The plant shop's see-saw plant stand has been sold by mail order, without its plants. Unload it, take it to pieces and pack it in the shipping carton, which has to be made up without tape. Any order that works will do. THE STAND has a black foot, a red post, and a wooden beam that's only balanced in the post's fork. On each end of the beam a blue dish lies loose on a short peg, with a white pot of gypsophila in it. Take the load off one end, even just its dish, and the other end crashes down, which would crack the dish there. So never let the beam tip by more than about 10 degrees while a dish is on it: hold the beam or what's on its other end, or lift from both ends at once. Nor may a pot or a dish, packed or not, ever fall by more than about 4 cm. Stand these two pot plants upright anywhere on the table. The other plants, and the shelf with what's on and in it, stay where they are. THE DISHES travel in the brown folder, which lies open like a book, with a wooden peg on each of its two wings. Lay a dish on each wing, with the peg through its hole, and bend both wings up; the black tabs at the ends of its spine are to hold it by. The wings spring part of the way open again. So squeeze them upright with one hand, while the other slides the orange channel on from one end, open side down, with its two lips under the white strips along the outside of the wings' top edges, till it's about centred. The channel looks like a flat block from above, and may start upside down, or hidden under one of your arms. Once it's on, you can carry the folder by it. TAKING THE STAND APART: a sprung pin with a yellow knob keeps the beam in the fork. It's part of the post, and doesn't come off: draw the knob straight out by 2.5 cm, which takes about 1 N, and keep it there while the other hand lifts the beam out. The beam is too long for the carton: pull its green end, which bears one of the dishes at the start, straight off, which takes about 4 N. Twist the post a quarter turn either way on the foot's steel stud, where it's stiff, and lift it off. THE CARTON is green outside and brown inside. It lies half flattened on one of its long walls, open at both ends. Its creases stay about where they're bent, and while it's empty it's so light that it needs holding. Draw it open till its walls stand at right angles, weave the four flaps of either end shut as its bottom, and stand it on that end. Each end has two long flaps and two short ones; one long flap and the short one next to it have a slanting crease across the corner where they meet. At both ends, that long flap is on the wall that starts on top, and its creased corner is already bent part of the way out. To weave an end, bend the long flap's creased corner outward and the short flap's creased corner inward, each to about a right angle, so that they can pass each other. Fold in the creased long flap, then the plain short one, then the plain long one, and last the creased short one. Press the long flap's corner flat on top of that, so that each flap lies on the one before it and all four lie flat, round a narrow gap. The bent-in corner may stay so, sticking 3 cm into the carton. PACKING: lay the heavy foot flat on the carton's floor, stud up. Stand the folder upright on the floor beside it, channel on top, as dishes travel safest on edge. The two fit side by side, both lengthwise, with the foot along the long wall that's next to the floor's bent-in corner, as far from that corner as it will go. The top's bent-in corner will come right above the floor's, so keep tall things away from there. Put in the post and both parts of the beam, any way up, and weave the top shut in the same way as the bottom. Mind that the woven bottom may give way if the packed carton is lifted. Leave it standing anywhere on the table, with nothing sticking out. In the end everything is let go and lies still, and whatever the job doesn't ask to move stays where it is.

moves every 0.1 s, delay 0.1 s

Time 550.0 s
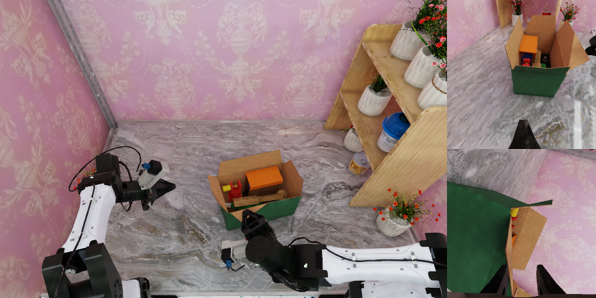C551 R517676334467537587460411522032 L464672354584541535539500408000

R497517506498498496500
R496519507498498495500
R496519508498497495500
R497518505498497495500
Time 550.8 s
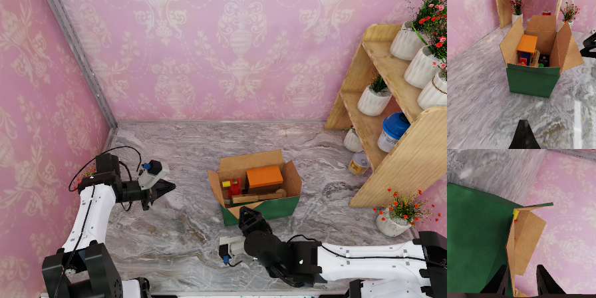C551 R516676337466536587460411522032 L464672354584541535539500408000

R500516500498498495500
R500517500498498495500
R500517500498498495500
R500516500498498495500
R500516500498498495500
R500516500498498495500
R500517500498498495500
R500517500498498495500
R500516500498498495500
R500512499498498496500
R500509498499499498500
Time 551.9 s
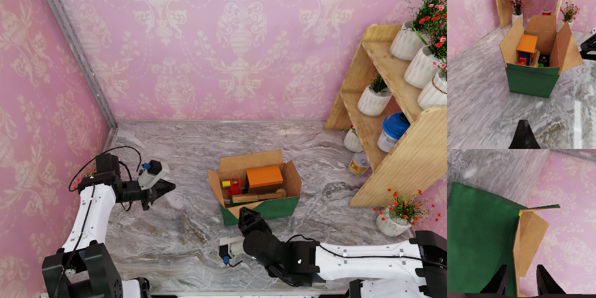C551 R516678337467538586458412522032 L464672354584541535539500408000

R500508498
R500508499
R501508499
R500508499
R501508498499499497500
R501508499499499497500
R501508499
R501508499
R500508499
R500508498
R501508499
R501507499
R501507499
R501507498
R501507499
R501507498
R500507499
R501507499
R500507499
R501507499
R501507499
R500507499
R500507499
R500506499
R501507498
R501508498
R501507498
R500505499
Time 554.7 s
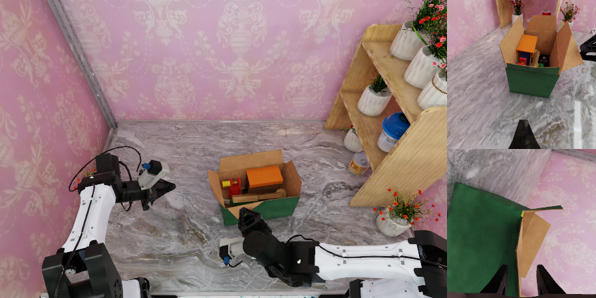C551 R516679337467538586457412522032 L464672354584541535539500408000

R500504499
R500504499
R500504499
R500504499
R500504499
R500504499
R500504499
R500504499
R500504499
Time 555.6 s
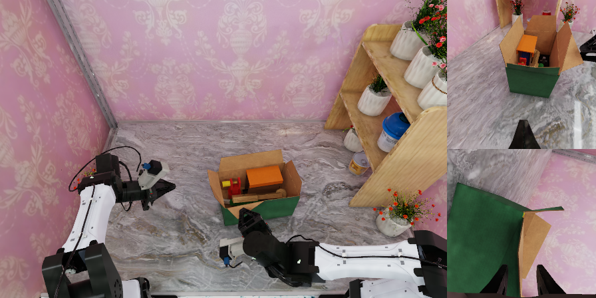C551 R515680337467539586457413522032 L464672354584541535539500408000

R501503500
hold
hold
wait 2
R501500500500500500468
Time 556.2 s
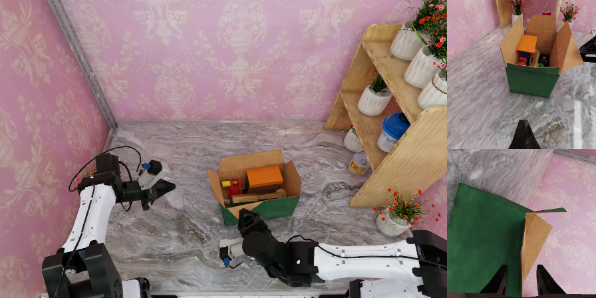C551 R515681337467539586456413523032 L464672354584541535539500408000

R500500500500500500468
R500500500500500500488
hold
hold
